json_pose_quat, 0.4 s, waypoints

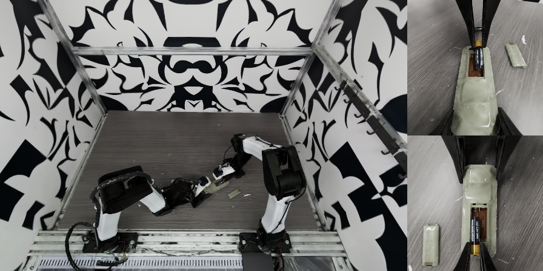R 263 -164 44, -25 40 -88, 86 51 -1, 9. L 218 -74 12, 43 -77 -48, -87 -48 0, 50. Camera -135 -49 871, 62 -1 -78, 0 -100 1
{"right": {"position": [0.263, -0.164, 0.044], "rotation": [0.215, -0.479, -0.843, -0.118], "gripper": 0.009}, "left": {"position": [0.218, -0.074, 0.012], "rotation": [0.257, 0.740, -0.438, 0.441], "gripper": 0.050}}

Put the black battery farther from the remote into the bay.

{"right": {"position": [0.264, -0.164, 0.037], "rotation": [0.211, -0.485, -0.840, -0.119], "gripper": 0.004}, "left": {"rotation": [0.256, 0.740, -0.439, 0.441], "gripper": 0.038}}
